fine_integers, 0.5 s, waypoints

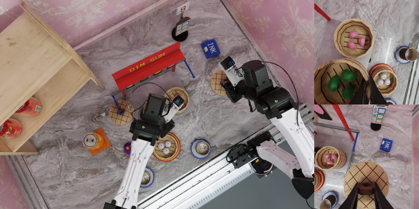R 275 -302 219, 56 7 -83, 13 -99 0, 30. L 278 -52 152, 4 -41 -91, -98 -21 5, 8. Camera 186 39 1144, 15 -9 -98, -51 -86 0
27495,-30152,21909,-29601,-2005,-9103,3009,27846,-5250,15199,21958,-17477,4263,778

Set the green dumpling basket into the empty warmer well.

27491,-30151,21898,-29566,-2106,-9124,1592,28689,-2935,10662,21298,-17726,5181,0
